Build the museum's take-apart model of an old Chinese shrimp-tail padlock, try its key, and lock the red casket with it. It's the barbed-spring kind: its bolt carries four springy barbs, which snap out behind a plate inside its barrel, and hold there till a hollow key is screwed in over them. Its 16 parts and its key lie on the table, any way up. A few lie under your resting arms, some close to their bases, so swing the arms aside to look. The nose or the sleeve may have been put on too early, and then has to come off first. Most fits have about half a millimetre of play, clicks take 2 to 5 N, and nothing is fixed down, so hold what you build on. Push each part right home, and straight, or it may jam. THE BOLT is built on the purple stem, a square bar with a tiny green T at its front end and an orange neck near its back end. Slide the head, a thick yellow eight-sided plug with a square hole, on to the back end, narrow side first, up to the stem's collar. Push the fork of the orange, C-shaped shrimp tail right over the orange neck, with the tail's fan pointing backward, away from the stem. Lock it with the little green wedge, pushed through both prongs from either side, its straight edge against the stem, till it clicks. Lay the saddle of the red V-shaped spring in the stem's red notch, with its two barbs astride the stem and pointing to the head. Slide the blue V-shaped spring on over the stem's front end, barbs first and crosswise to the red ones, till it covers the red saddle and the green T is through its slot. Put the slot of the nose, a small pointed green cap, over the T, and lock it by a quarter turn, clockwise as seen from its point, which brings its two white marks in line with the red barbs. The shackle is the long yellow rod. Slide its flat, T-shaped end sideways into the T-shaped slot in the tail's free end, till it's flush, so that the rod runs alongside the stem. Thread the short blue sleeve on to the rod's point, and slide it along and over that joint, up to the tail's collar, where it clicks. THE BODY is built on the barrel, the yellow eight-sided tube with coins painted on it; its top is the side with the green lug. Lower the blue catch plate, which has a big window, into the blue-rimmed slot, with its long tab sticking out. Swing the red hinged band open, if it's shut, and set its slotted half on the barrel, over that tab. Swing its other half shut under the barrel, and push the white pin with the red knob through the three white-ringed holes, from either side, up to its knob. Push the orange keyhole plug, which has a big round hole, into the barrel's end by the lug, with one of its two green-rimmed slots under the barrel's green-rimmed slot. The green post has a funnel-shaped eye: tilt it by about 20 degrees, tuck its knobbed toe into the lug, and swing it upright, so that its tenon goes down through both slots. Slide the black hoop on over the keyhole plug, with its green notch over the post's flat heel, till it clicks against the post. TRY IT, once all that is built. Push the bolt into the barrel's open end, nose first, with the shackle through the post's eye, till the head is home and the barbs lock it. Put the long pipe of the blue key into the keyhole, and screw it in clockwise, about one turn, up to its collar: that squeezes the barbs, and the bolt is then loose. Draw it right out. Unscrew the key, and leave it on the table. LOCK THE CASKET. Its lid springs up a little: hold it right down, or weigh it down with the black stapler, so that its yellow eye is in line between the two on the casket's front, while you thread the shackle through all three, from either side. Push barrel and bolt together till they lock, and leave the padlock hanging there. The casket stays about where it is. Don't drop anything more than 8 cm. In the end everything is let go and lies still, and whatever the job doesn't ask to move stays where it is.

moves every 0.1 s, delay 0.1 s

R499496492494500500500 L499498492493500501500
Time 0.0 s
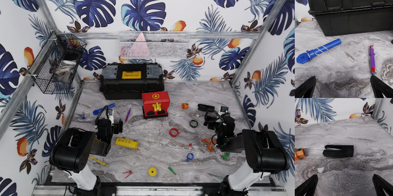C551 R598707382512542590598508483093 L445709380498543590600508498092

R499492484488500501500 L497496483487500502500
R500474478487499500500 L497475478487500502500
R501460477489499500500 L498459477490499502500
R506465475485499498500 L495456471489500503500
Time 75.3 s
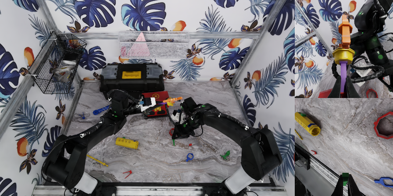C551 R533696345446584494582554520009 L516653362598504519516544411009

R529448539513514534492 L525552444504516499492
R533447534516513532492 L521549441505516499492
R537453527516511526492 L515543441504515499492
R539459522516511520492 L511540442503514499492
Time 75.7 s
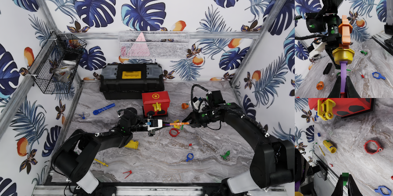C551 R546682359426565519567573511009 L524672346600506504501542409009

R514473498510500514492 L505536446501513500492
R489486476505489510492 L501534450500512501492
R470493460503481507492 L500522466501509501492
R466497452501479506492 L500511479501506500492
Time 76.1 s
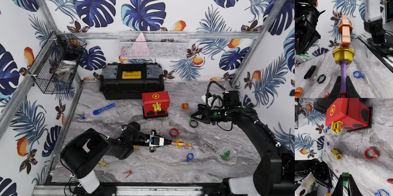C551 R552674360421555529560579515009 L526684330599508493490540409009

R470497453501481505492 L500503489502504499492
R475497456502483505492 L499504491501503500492
R480500460501486505492 L499506491500503500492
R483503462501488504492 L499507491500503501492
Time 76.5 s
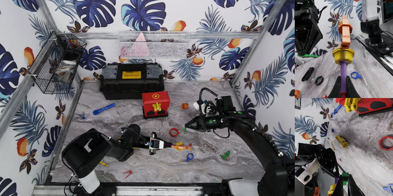C551 R543674346417554516556579525009 L526684329599507491490542410009

R489502474500491504492 L499506491499503501492
R493500486501494504492 L500504493
R496499495500496504492 L500503496
R496499496500496504492 L500502499
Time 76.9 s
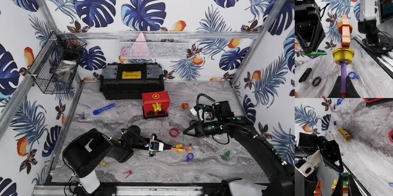C551 R541674339416554511554579529009 L526685327599507489487542410009

R496499497500496504492
R496498497500496504492
R497499497500497504492
R498501498500498503492
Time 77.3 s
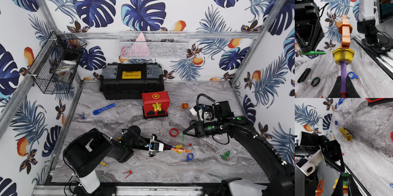C551 R540674339415552510552580530009 L526686326599507488487542410009

R499501499
hold
R500499502
R500500502
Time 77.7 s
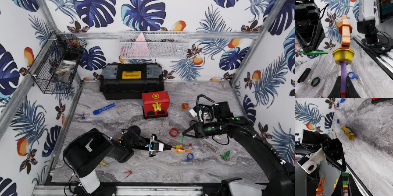C551 R540674338414550507550581530009 L526686326599507488487542410009

R500500502
hold
hold
hold
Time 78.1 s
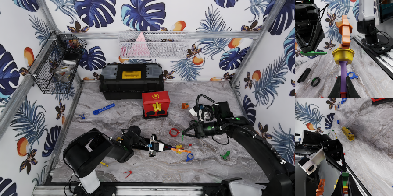C551 R540674338414550508550581532009 L526686326599507488487542410009

hold
R502501499500499499492
R502500498501497498492
R502500498501497498492
R501499499
R501496501
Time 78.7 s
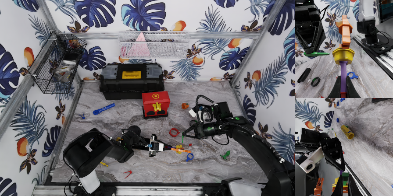C551 R540675337414551506550581532009 L526686326599507488487542410009

R501495501
R500495502
R500496502
R501498501
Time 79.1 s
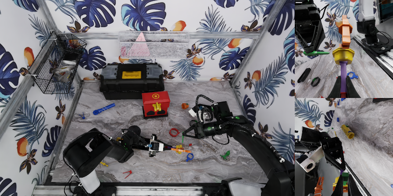C551 R540675337414551506550580534009 L526686326599507488487542410009

hold
hold
hold
hold
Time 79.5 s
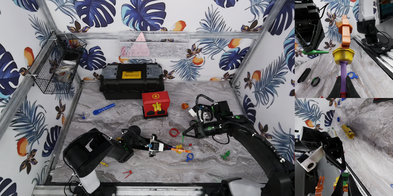C551 R540674337414551505550580534009 L526686326599507488487542410009

hold
R500501499
R500502497
R500503496
R499504494
R499505492
R499506491
R499506491
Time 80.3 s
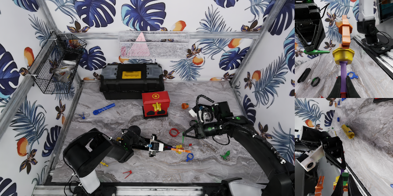C551 R540674337414551506550580534009 L526686326599507488487542410009

R499506491
R498507491
R498507490
R497507491
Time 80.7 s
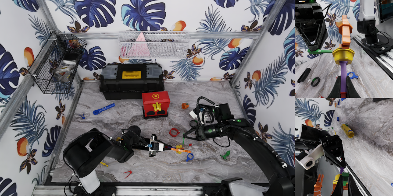C551 R540675335414551507550580534009 L526686326599507488487542410009

R498506492
R498505493
R498505493
R498505493
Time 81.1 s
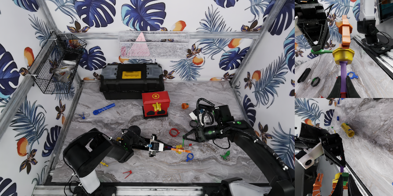C551 R540676334414551507550580534009 L526686326599507488487542410009

R498505494
R498505495
R498505496
R498505495
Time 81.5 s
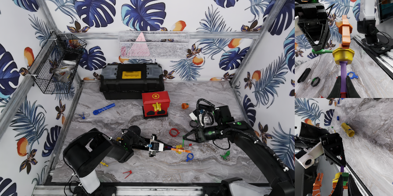C551 R540676333414551507550580534009 L526686326599507488487542410009

R499503496
hold
hold
hold
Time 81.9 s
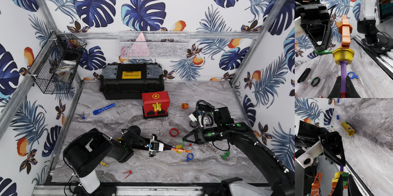C551 R539677332414551506550580534009 L526686326599507488487542410009

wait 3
R500501499
R500502497 L500499500
R500503496500501501492 L500499500
R499502496 L500499501
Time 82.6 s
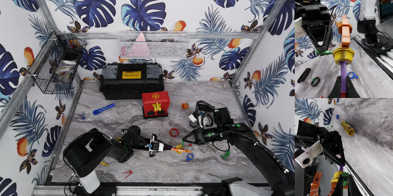C551 R539677332414551506550580533009 L526686326599507488487542410009

R499501497
R499501497499501501492 L500499501501500500492
R500502496
R499503493 L500498501
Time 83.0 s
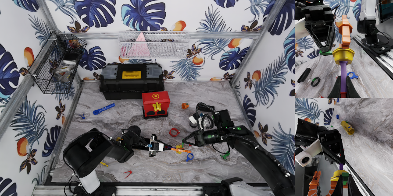C551 R539678330414551507550580533009 L526686326599507488486542410009

R499503492 L501498501501499499492
R499504492 L501498502
R499503495 L501498502
R499503495 L500498503
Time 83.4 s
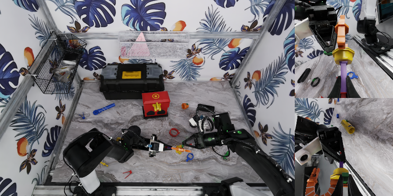C551 R539679328414550508550580533009 L526686326599507488486542410009

R499503495 L500497503
R499503495 L500497503
R499504494497499500492 L501497503
R499505493497499500492 L501497503
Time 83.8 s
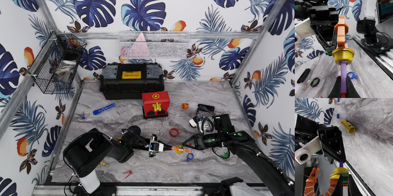C551 R539679327414550509550580534009 L526686326599507488486542410009

R499505492496499500492 L501497503
R500505493496499500492 L501497503
R500504495497499500492 L501497503
R500503495497500500492 L501497503
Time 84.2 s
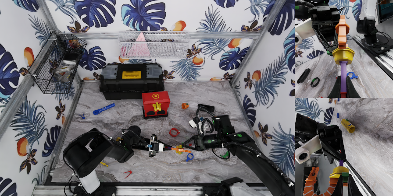C551 R539680327414550508549580534009 L526686326599507488486542410009

R500503495497500500492 L501497503
R500503495497499500492 L501497503
R500503496496499499492 L501497503
R500503496496499499492 L501497502
R500503496497499500492 L501497503
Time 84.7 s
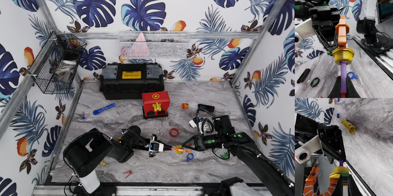C551 R539680327414550508549580533009 L526686326599507488486542410009

R500501497 L501496502
R500501497 L501496503
R500501497 L500496503
R500501498 L500496502
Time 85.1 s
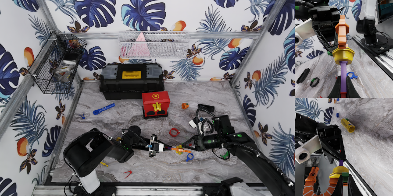C551 R539680326414550508549581533009 L526686326599507487485542410009

R500501498 L500496503
L500496503
R500501497 L501496504501498499492
R500501496498499500492 L501495505502497499492
R500501495 L501495506502497499492
R501501495497499500492 L501495507502496499492
R501501495497499500492 L501494507502496499492
R500501494497499500492 L501495507502496499492
R500501494497499500492 L501495507502496499492
R500501495497499500492 L501495506502496499492
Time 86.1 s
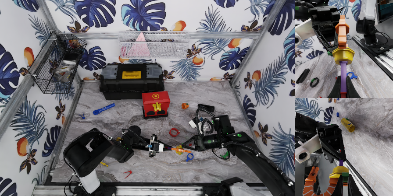C551 R539680326414550507549581533009 L526686326599507487485542410009

R501501495497499500492 L501495507502496499492
R500501495497499500492 L500495506502496499492
R500501494497499500492 L500495506502497499492
R500501494497500500492 L501495506502497499492
R500501497498500500514 L500497504501498499492
R500500499499500500513 L500499501500499500492
R500500500500500500510 L500500500500500500492
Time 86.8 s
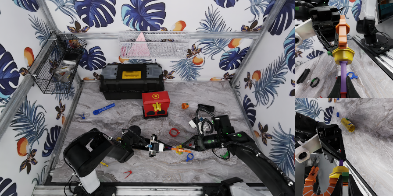C551 R539680326414550507550580533016 L526686326599507488486542410009

L498504497
L498504497
L498504497
L498503497
L498503497
L498503497
L498503497
L498503497
L498503498
L498503498
L499503498
R510496490499497500534 L503506508486490504492
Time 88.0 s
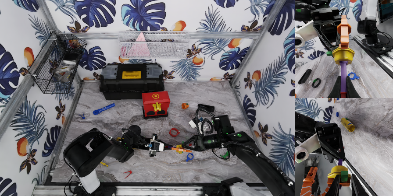C551 R539681326414550507550580533021 L526685326599507488486543411009

R521493479497493499534 L508509519473479507492
R530493497494505493518 L511510526463470507492
R532495516492516487500 L510514534457463508492
R520503522493522484500 L506516541454457507492
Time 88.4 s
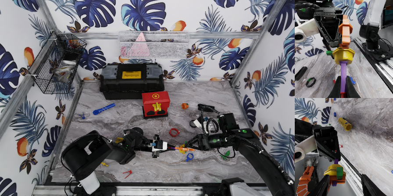C551 R545679327416554509554579528054 L530683324600507493491528404009

R509509521492525482500 L502519545452452506492
R499508518493529487500 L496518549452448503493
R493502519495533491500 L491513555454443499492
R491494517497535499500 L485504560458439495492
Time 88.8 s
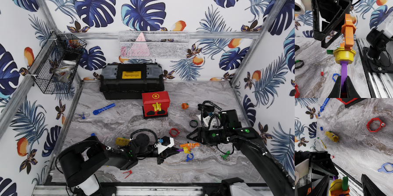C551 R548679335429565527570571512054 L534687323598517510511491401009

R490490517496536505500 L481497557462441491492
R486486515498530512500 L479490549468446487492
R486481521502528514500 L480485537474453484492
R485493528503522510500 L489489513481470486492
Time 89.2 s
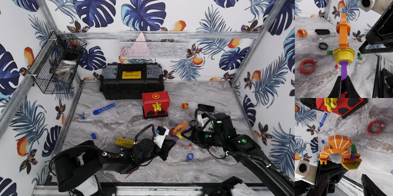C551 R541677335435565540568573492055 L529686337582522552556458429008

R482500531505516506500 L497500493484484491492
R488500529505512504500 L501509490489493497492
R495495526507510504500 L503511491492498500492
R500486524509509504500 L505512492495502502492
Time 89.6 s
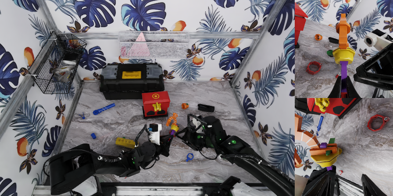C551 R536683337438567541566573482055 L526681339571518568564442449008

R501478522511508505500 L507512491496505503493
R501479520511507505500 L508512489497506504493
R501480520510507504500 L509512489497507505493
R501481517509506504500 L508511489498507504493
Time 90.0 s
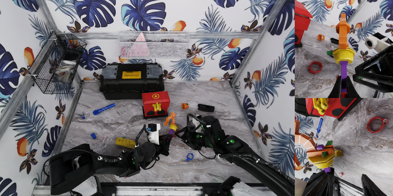C551 R536682339438565544565574482055 L526682340569519569564440452008

R500486513507504503500 L507509491498505503493
R499489509505502502500 L505507494499504502493
R499492505503501502500 L503506497499502502493
R500495503 L501505499
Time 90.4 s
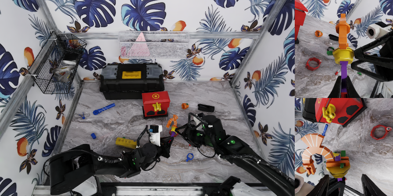C551 R536679342439561550563576484055 L527683337572522566563441450008

R500497501 L500503500
hold
hold
hold
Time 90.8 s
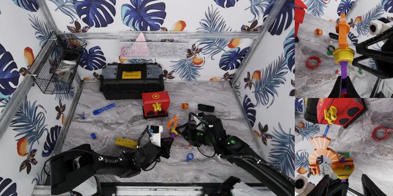C551 R536679342439560551562577484055 L527684337572523565564441450008

hold
R496502505501498500500
R493505508502496500500
R493506509502496500500
R491507507502496499500
R491506505502496499500
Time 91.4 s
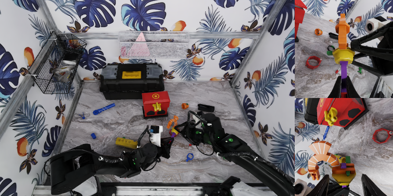C551 R535679345438560551562577485055 L527684337572523565564441450008

R491507504502497499500
R491508504501497499500
R491508504
R491510503
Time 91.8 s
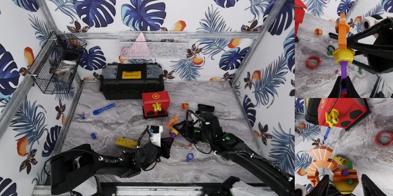C551 R534680347438559552561578486055 L527684337572523565564441450008

R492509501
R493507499
R494506498
R496507497
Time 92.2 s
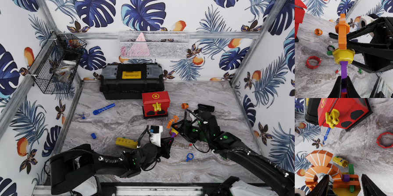C551 R533681349437558552561578486055 L527684337572523565564441450008

R496507497
R496507496
R496508496
R497507497
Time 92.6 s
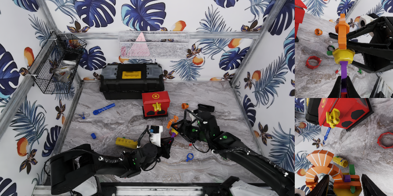C551 R532681348437558551561578487055 L527684337572523565564441450008

R499506498
R501505498
R501504498
R501504498
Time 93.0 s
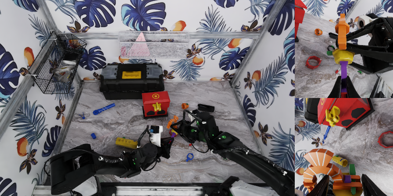C551 R531682348437559550562577488055 L527684337572523565564441450008

R501503499
hold
hold
hold
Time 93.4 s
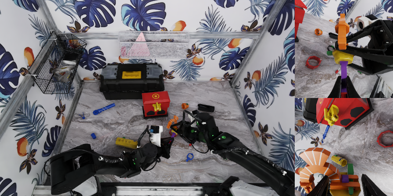C551 R531683348437559550563577488055 L527684337572523565564441450008

hold
R500500500500500500460
R500500500500500500460
R501500500500501500461
R500500500500501500461
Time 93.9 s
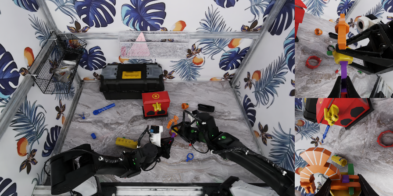C551 R531683348437559550563577488040 L528684337572523565564441450008

R500500500500500500461
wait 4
L500500500500500500514
L500500500500500500512
L500500500500500500510
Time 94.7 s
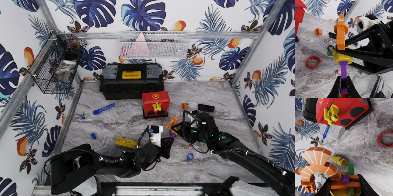C551 R531683348437559550563577488040 L528684337572523565564441450015

hold
L499503500
L499503499
L499503500
L499503500
L499502500
L499503500
L499503500
L499502500
L499502500
L499502500
L499502500
L499502500
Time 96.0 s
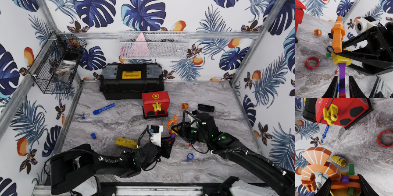C551 R531683348437559550563577488040 L528684337572522565563441450020

hold
hold
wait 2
R511499509500505500490 L483510485499501508509
R521499517500509500490 L466520471498502516509
